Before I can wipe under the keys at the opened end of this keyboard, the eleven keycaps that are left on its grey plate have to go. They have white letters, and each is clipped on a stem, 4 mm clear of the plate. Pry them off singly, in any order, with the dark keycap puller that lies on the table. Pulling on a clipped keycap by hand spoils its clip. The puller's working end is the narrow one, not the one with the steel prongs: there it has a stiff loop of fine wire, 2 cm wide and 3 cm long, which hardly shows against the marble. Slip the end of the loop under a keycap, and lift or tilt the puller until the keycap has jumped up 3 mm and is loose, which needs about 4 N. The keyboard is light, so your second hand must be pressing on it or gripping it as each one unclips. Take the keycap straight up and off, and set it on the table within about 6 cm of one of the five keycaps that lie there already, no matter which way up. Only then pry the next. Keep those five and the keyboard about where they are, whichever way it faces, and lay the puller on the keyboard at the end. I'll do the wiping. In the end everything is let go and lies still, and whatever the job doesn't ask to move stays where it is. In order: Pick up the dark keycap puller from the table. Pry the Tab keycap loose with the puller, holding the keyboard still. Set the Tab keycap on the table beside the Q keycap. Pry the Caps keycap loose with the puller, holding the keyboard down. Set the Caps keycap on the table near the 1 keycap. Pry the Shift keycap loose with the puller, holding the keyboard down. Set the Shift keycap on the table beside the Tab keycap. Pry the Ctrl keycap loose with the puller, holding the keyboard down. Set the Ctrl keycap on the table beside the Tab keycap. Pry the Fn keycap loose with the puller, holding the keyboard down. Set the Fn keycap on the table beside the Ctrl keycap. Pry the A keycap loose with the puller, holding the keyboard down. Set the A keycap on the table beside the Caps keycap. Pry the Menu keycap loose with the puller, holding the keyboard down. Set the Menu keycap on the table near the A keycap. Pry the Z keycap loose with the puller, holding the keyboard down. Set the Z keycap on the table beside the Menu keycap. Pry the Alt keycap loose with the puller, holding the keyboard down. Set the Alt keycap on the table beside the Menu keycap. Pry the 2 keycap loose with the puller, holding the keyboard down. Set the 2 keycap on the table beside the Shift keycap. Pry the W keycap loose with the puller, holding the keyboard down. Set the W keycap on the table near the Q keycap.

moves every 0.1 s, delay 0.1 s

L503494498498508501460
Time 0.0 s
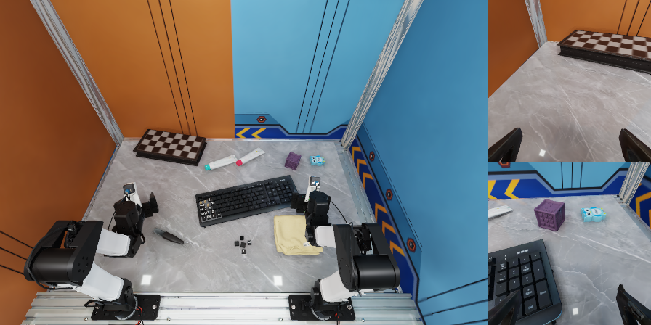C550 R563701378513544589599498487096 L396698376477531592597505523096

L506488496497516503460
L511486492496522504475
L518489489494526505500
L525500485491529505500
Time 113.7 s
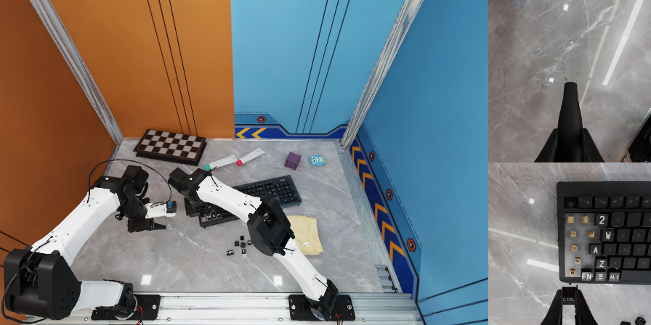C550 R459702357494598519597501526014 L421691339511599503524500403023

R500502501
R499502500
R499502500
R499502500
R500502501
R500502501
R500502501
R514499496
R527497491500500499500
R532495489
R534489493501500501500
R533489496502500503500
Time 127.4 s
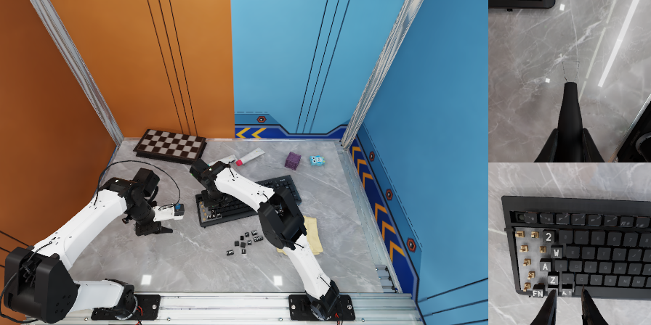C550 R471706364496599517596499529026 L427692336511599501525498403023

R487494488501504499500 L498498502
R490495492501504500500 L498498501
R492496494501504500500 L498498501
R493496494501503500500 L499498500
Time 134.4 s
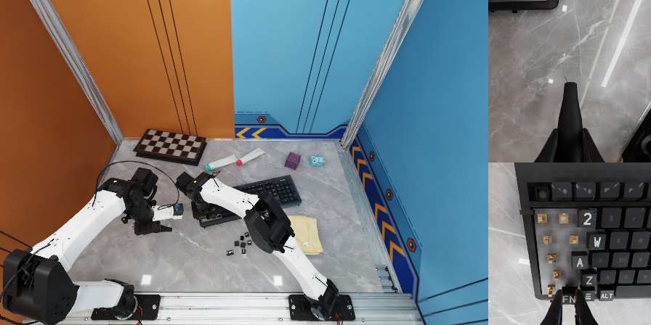C550 R464712359500599515597496525014 L426691337511599503524500403023

R497464500504500506495
R497464500504500506507
R497465500504500505500
R498470500503500505500
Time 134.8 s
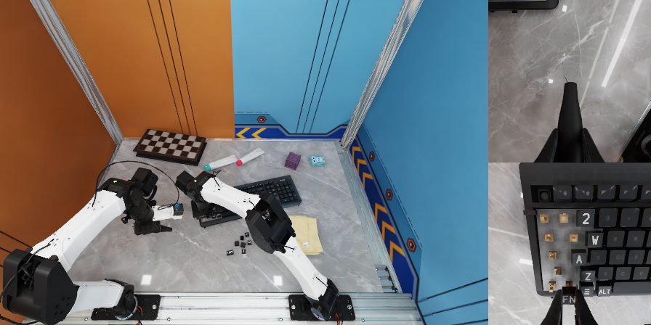C550 R464710359499599516597497525014 L426691337511599503524500403023

R498474500503500504500
R498475500503500504500
R498475500503500504500
R498477500503500504500
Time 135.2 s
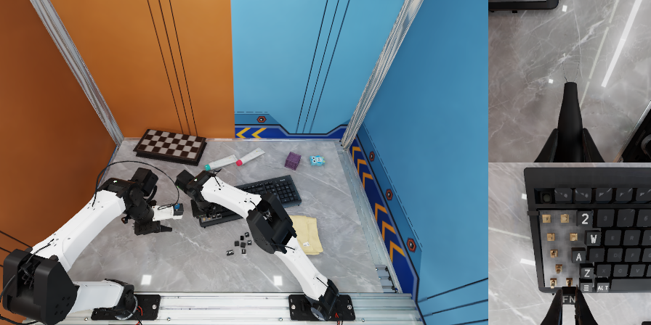C550 R464707359497599517597498525014 L426691337511599503524500403023

R498484500502500503500
R499494499
R499502499
R500505499
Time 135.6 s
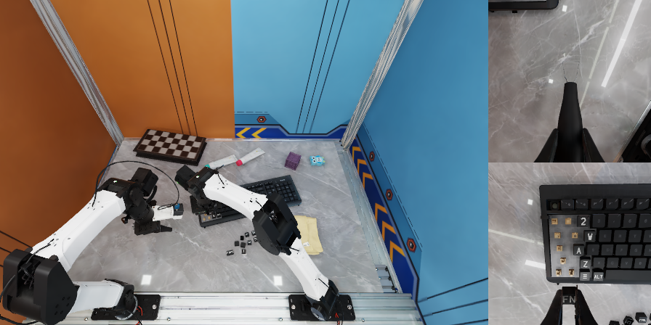C550 R464702359494598519597501525014 L426691337511599503524500403023

R499504499
R499504500
R499504500
R499504500
R499504500
R499504500
R500504500
R500504500
R514501497
R528498493499500498500
R529496492
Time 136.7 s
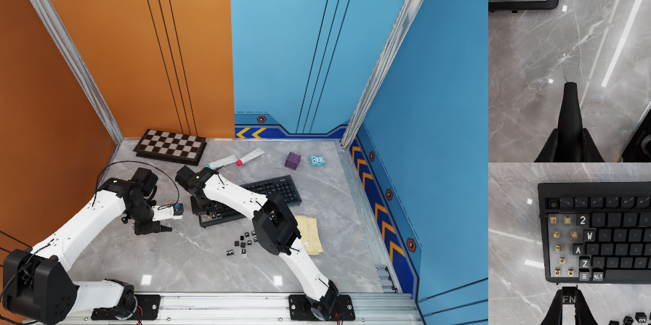C550 R467705357497599517597498525014 L426691337511599503524500403023

R533487495
R534483497503499504500
R537486494502498503500
R538491495502498503500
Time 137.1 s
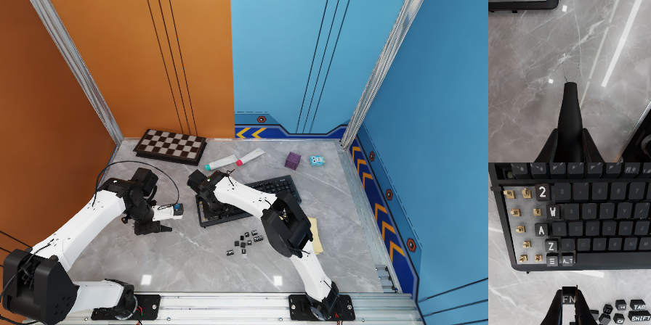C550 R479704354500599515597496524014 L426691337511599503524500403023

R537497495502498503500
R536500493502498502500
R535504494502498502500
R531505495503497503500
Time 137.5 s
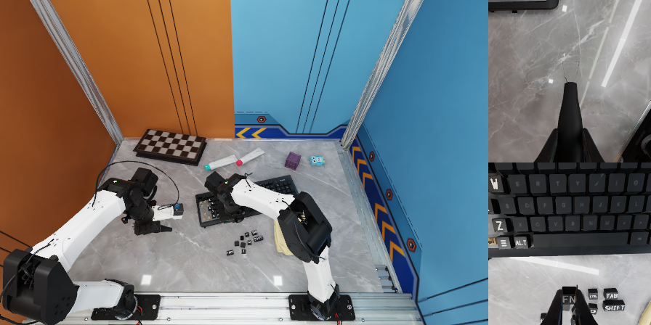C550 R492706351501599514597496524014 L426691337511599503524500403023

R529507496503497503500
R521504498503497503500
R512505500503498504500
R507506501503498504500
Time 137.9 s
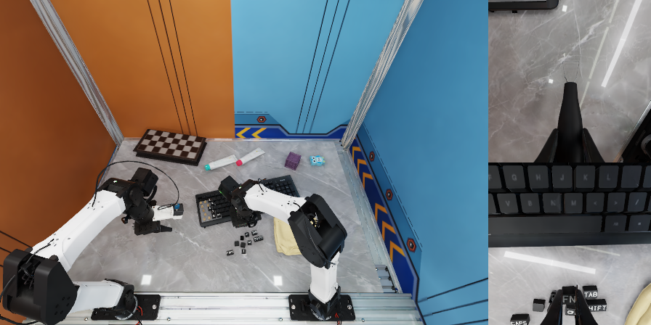C550 R500710350501599514597495524014 L426691337511599503524500403023

R507507500502498504500
R506506500502498503500
R505504500503498503500
R504501500503499503500
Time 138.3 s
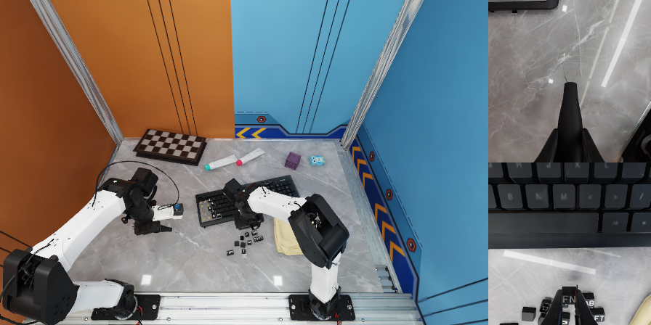C550 R502714349500599514597496525014 L426691337511599503524500403023

R503501500503499503500
R502501501502499503500
R501502501502499503500
R502502500502499502500
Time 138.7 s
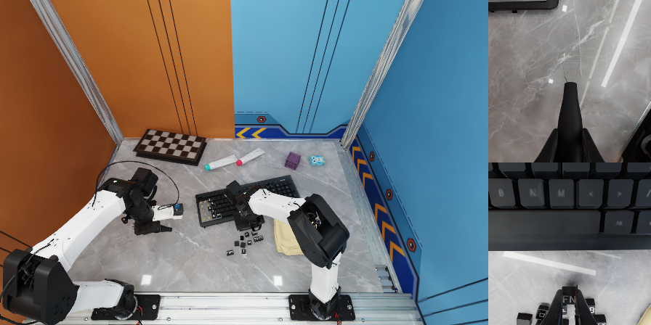C550 R503715350499599515597497525014 L426691337511599503524500403023

R502502499
R503500499
R503500499
R503500498
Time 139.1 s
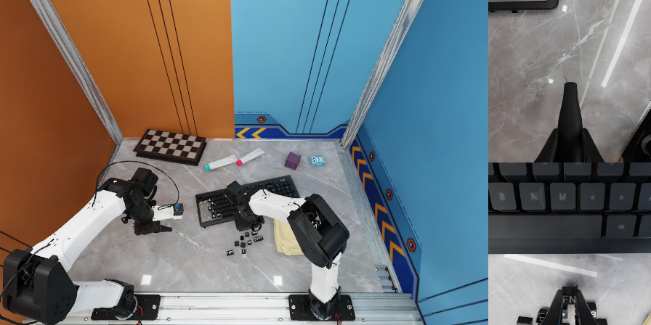C550 R502716350499599516597497525014 L426691337511599503524500403023

R503500498
R503499498
R501496500
R500495501
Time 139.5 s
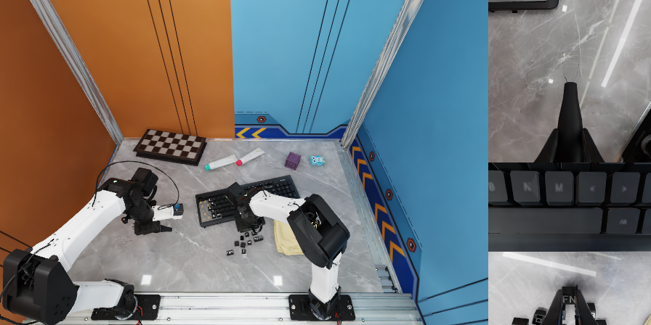C550 R503717349499599515597497526014 L426691337511599503524500403023

R499496501
hold
hold
hold
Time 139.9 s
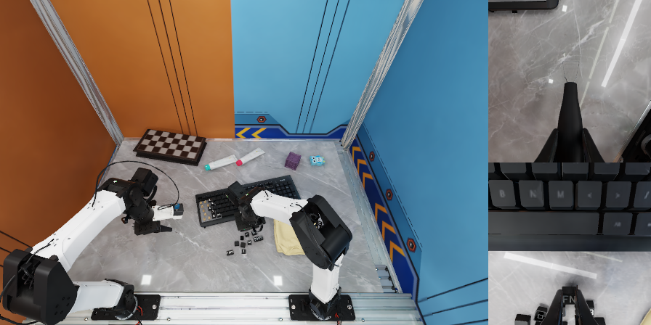C550 R503716349498599517597498526014 L426691337511599503524500403023

R500500500500500500514
R500498500500500501512
R498484503504500504507
R496469505508500507500
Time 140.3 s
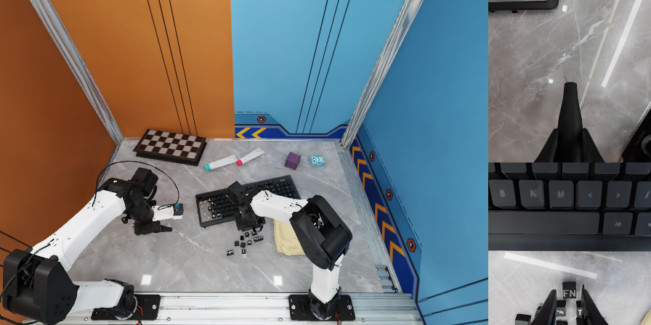C550 R503715349497599517597498526026 L426691337511599503524500403023

R493456508511500509500
R494465508509500507500
R495469511504500503500
R495470516500500499500
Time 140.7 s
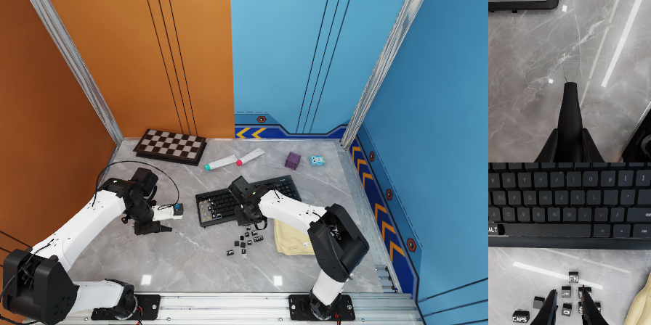C550 R502703351489596526596504526026 L426691337511599503524500403023

R495471517
R494482526498500497500
R496500529494499494500
R496509532493499492500
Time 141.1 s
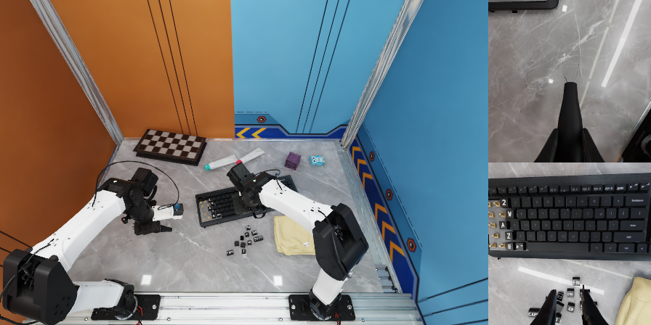C550 R499694360488595529597504525026 L426691337511599503524500403023

R495516533494499493500
R494520532494499494500
R494522530495499494500
R495530527496499495500
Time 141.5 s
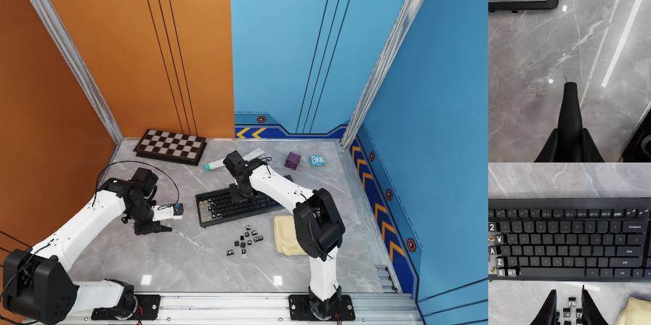C550 R497698372493597524597501525026 L426691337511599503524500403023

R497537521496499496500
R498533513497499497500 L510500512
R496526511 L519499524
R495516508 L522498529
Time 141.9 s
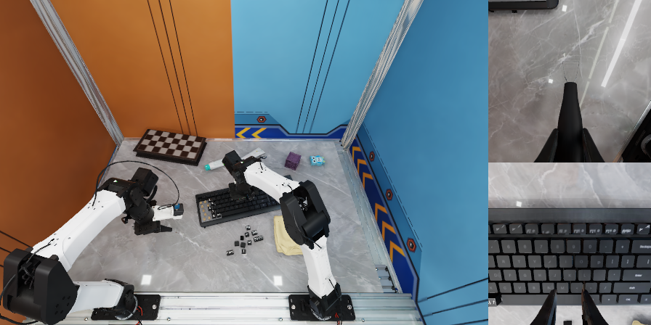C550 R497707375497598520597498525026 L428692338511599501523499403023

R495512507 L526497536
R496514504 L527497538502498500490
R498517502 L531498542502498500490
R499520500 L531502543502498500490
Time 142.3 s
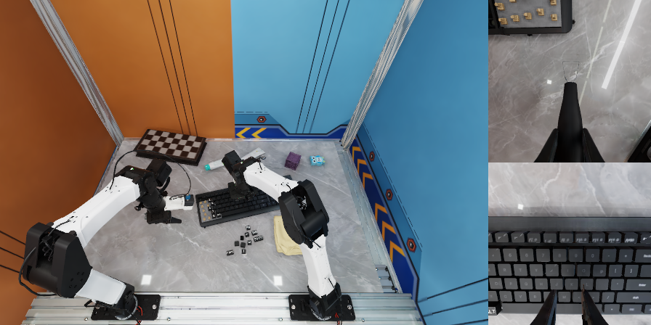C550 R496707377495597523597499526026 L436692348511599500522498403023

R500520500 L528505539503498500490
R499520500 L524505534503498500490
R499519500 L521505529503498501490
R500518499 L515502523503498501490
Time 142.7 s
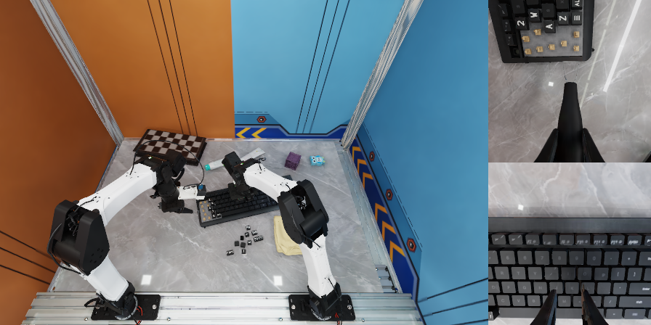C550 R496709377495597523597499526026 L443694357511599500523498403023

R500518499 L512506518503498501490
R500518499 L508509514
R500518499 L508511514
R500518499498500498500 L508511513
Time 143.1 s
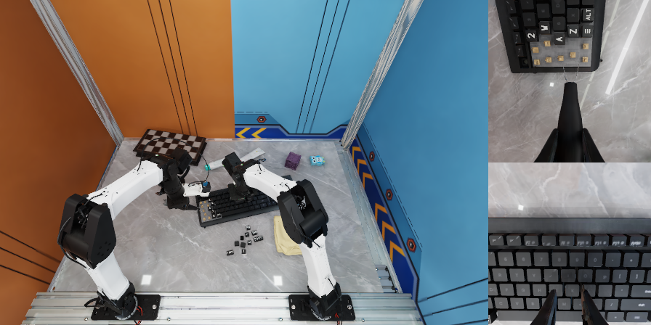C550 R496710377495597523597499526026 L446695360511599501524498403023

R500518499498500498500 L508511512
R500518499498500498500 L508511512
R500518499498500498500 L507511511
R500518499498500498500 L506512510
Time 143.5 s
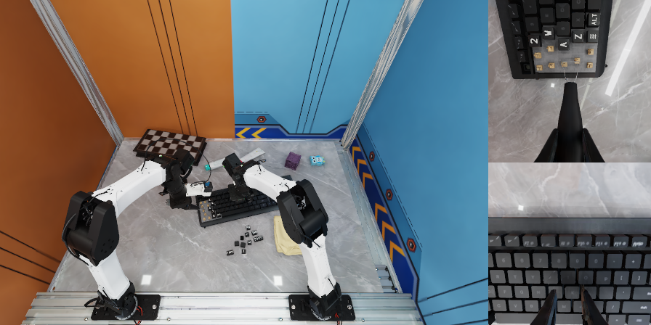C550 R496711377495597523597499526026 L447698362511599501524499403023

R500517499498500498500 L505509509
R500516499497500498500 L504507507
R500515499497500498500 L504506506
R500515499497500498500 L503506505
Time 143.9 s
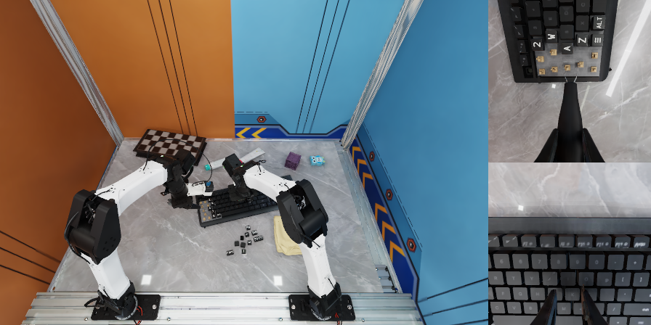C550 R496712377495597523597499526026 L447698363511599502524499403023

R500511499 L503506505
R499508500 L503506505
R499508500 L503505504
R500508500 L502502504
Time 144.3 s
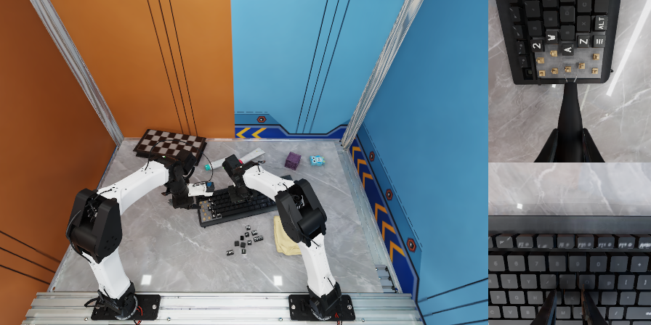C550 R496713377495597522597499526026 L448700363510599502524499403023

R500508499 L501499503
R501507498 L500498502
R501507498 L500498502
R501507498 L500498501
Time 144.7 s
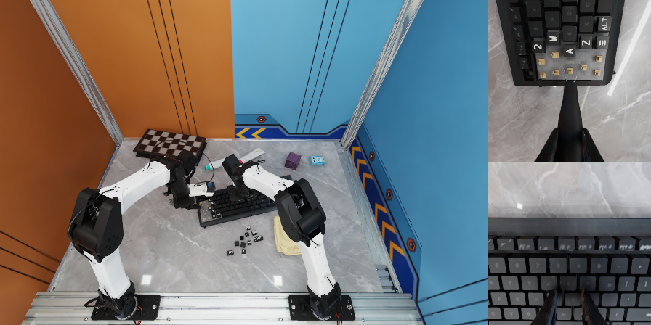C550 R496713377495597522597499526026 L448700364510599503524500403023

R501508498 L501498501
R501507498
R501507498
R501507498
R501507498
R501507498
R500508499 L500502500
R500508500 L500504500498500500490
R500508500 L500506500
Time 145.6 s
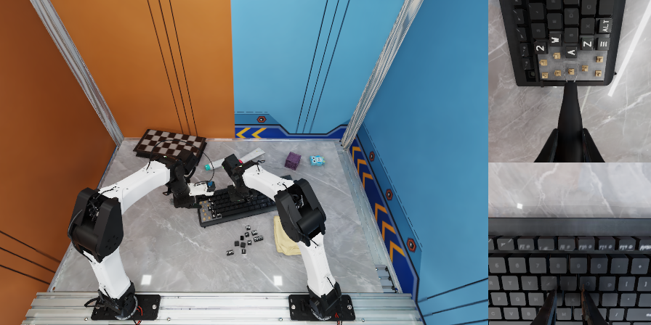C550 R496713378495597522597499526026 L448700364510599503524501403023

R500508499 L500508500
R501508499 L500508499498500500490
R501508499 L501508500
R501508499 L501509499498501500490
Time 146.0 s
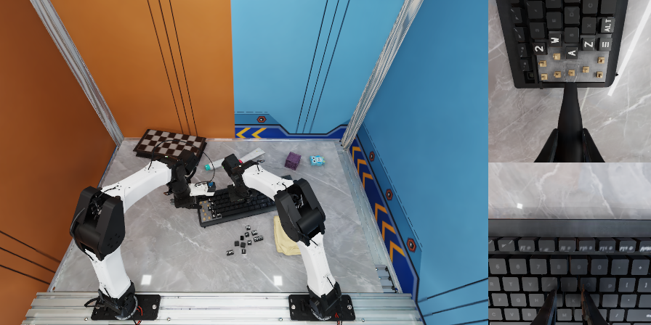C550 R496713378495597522597499526026 L448702365509600502524499403023

R501508499 L501508499
R501508499 L501506499
R501508499 L502504499
R501508499 L503504499
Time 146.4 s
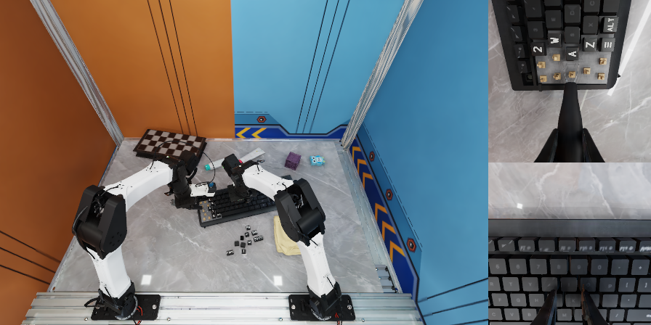C550 R496713378495597522597499526026 L449703365509600501524499403023

R501508499 L505503500500502499490
R501508499 L506503500
R501508499 L506502500
R501508499 L504502503495501498490
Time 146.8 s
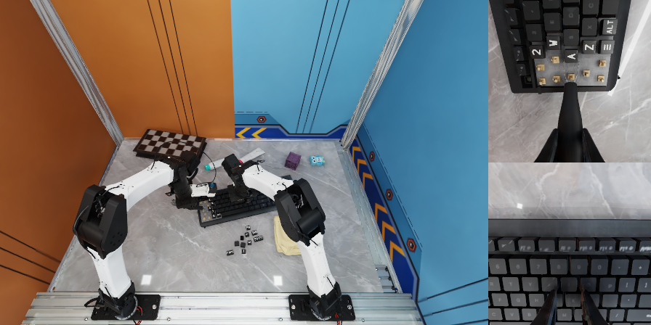C550 R496713378495597522597499526026 L449703365509600501523499403023

R501508499 L502502506489501496490
R501508499 L501502508482501494490
R501508499 L501502506479501492490
R501508499 L501504506478501491490
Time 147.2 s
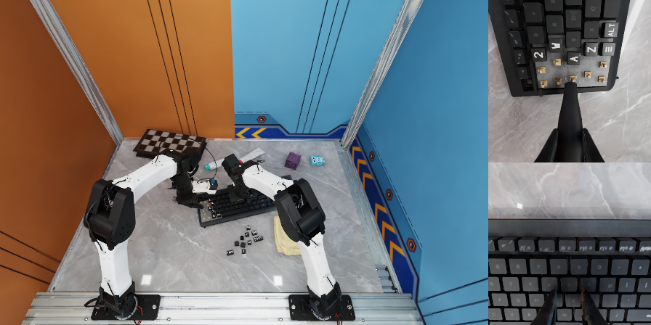C550 R496713378495597522597499526026 L449703367511599487523484404023

R501508499 L501504506478501491490
R501508499 L495503502484501492490
R501508499 L489502497491501494490
R501508499 L488499494499501496490
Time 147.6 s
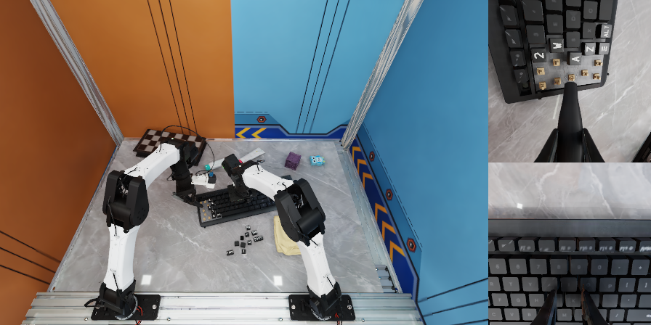C550 R496713378495597522597499526026 L448703369517594470522466409023

R501508499 L488495494503501499490
R501508499 L493484493506501501490
R501508499 L497474493508502502490
R499493501502500501500 L491470487510501502490
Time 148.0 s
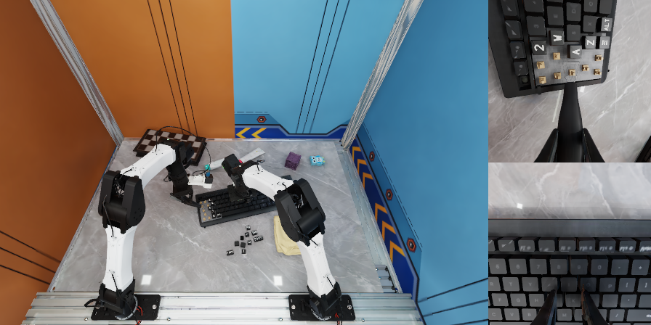C550 R496713378495597522597499526026 L446702369517595473522470407023

R498478503506500503500 L483470480510500502490
R497463505509500505500 L477473474510500502490
R496461506509500506500 L481479481509500502490
R487458502508500505500 L477488479510500502490
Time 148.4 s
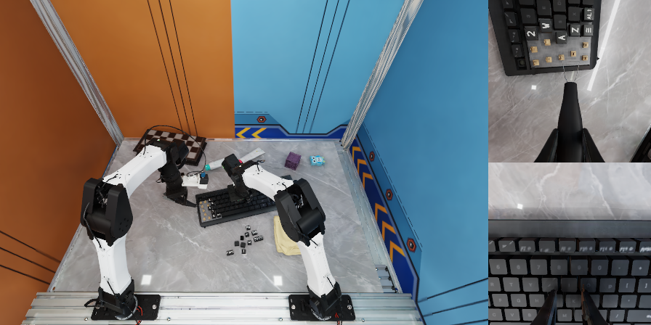C550 R495712378495597523597499526026 L442693363516597483522480405023

R478455498507500504500 L472495475511499502490
R472454495505500503500 L466497467511499502490
R474458495505500503500 L474494478511500501490
R472470489502501501500 L477495482512501501490
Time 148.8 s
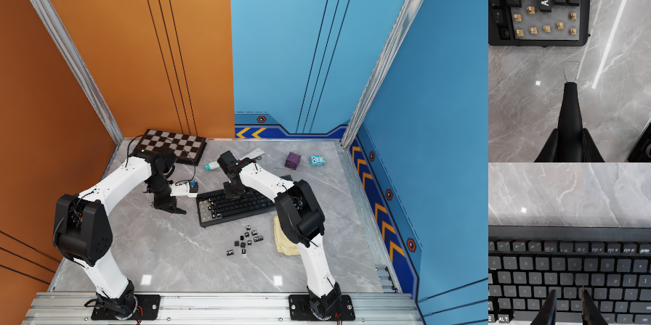C550 R488704378491596527596501528026 L434692353514599492525488404023

R472484484499503498500 L477500480512502502490
R469488483498503497500 L475504475510502502490
R465491482498503497500 L482500484509502501490
R469491483499504498500 L491498495507502501490
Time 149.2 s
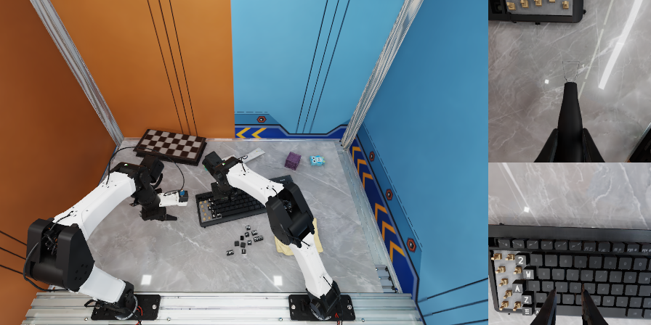C550 R477705374493597523596500529026 L427691347512599501526498403023

R475491486500504498500 L497501500503502501490
R483490488500504498500 L498503498
R488491491500504499500 L498503496
R492491494501504500500 L498503496
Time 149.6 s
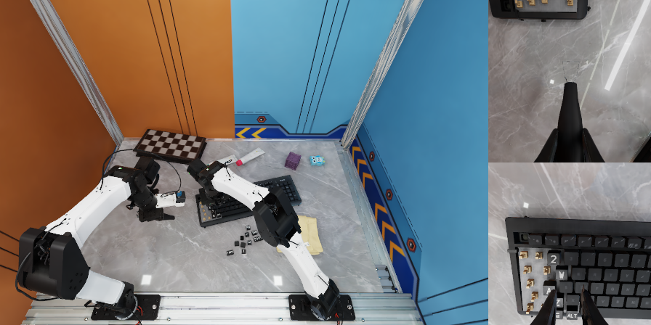C550 R469708371495598521596499528026 L427691348512599504526501403023

R494492495501503500500 L498503496
R494491496502503500500 L499501497
R493490497502502500500
R492488497503502500500 L499498500
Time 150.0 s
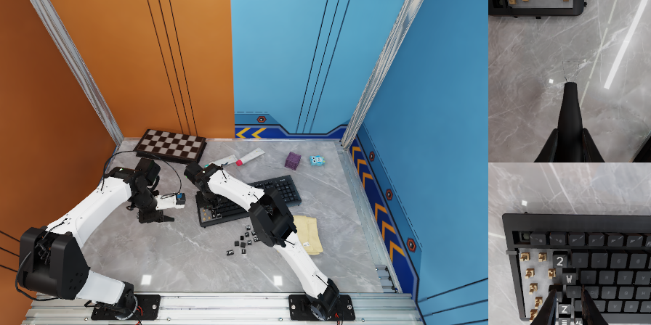C550 R468711370497598519596498527026 L427692347511599503524500403023

R492491497
R493493496
R494493496
R495493496
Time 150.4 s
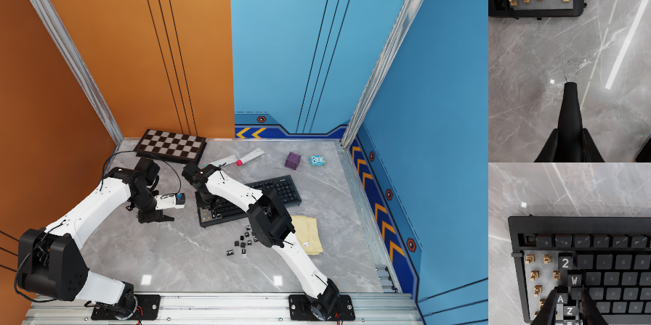C550 R466711370498598521596497526026 L427692347512599504524501403023

R495493496
R495493496
R495493496
R495493496
R495493496
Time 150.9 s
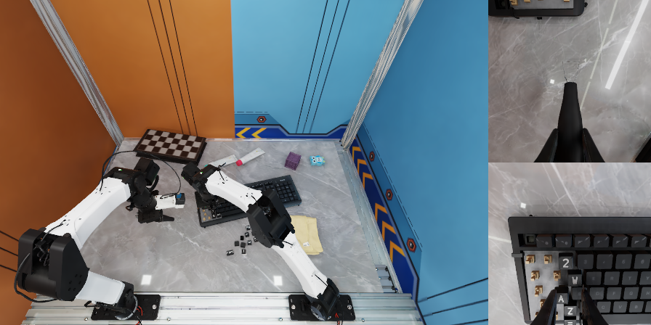C550 R466711369498598521597497525026 L426692347512599504524501403023

R497493497
R499492501
R502491503
R502491504
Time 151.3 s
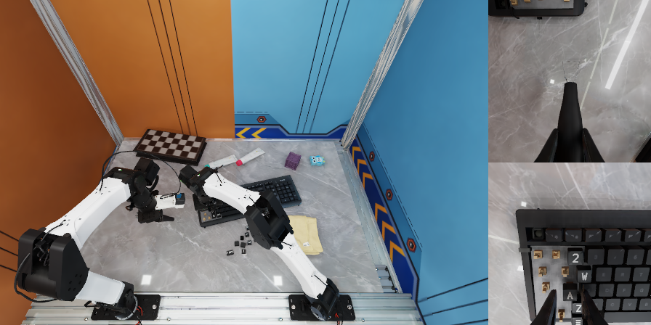C550 R464711368498598521597497526026 L426692347512599504524501403023

R502493503
R502493502
R501494501
R501494501
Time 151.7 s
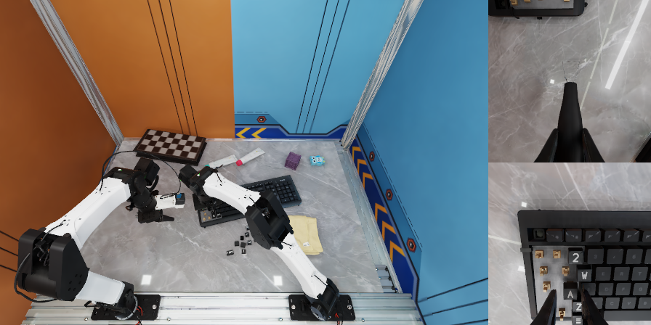C550 R464711368498598521597497526026 L426692347512599504524501403023

R501494501
R501495501
R500495501
R500495501
R500495501
R500496501
R501498501
hold
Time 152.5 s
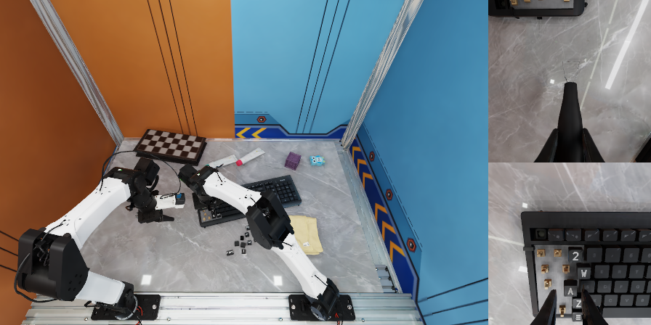C550 R464710368497598522597497526026 L426692347512599504524501403023

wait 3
R501503501
R501504502
R500506502499500500500
R500508501
R500510501
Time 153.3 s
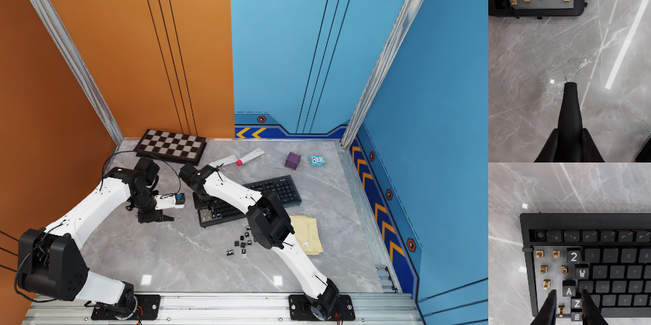C550 R465710368497598522597497525026 L426692347512599504524501403023

R499511500498500499500
R499511499
R499511499
R498511499
R498511499
R498511499
R499512499
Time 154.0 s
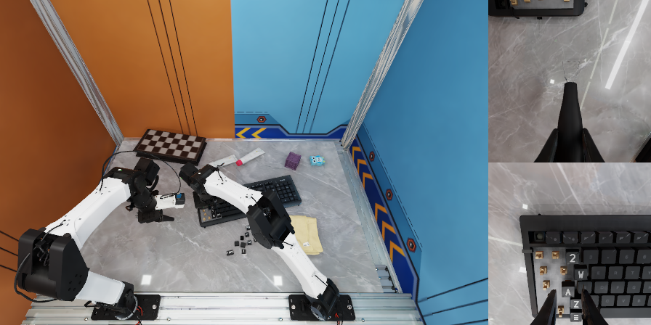C550 R464709369496597522597498525026 L426692347512599504524501403023

R500513498
R501512497
R500507498
R499502499
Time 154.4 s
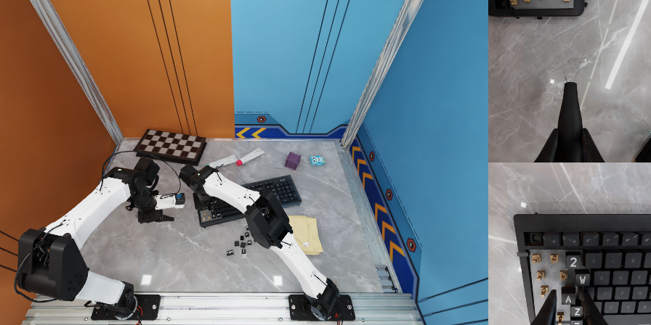C550 R465712369498598520597497525026 L426692347512599504524501403023

hold
hold
R499497500501500501495
R499496500501500501495
R500495500501500501494
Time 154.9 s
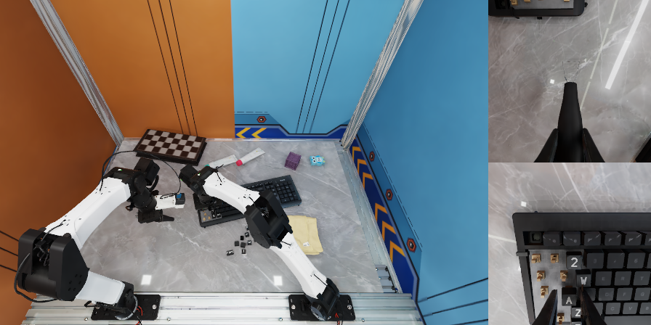C550 R465712368498598520597497525022 L426692347512599504524501403023

R499495500501499501494
R499492500501499501494
R499489501502500502494
R499482501503500503494
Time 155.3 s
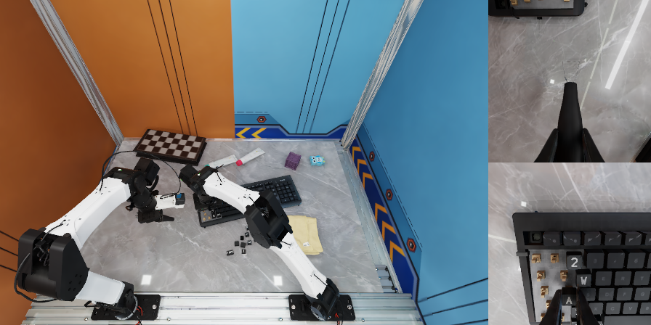C550 R465712368498598520597497525015 L426692347512599504524501403023

R498475502504500504495
R498469502504500505495
R498462501505500506495
R499463501505500505507
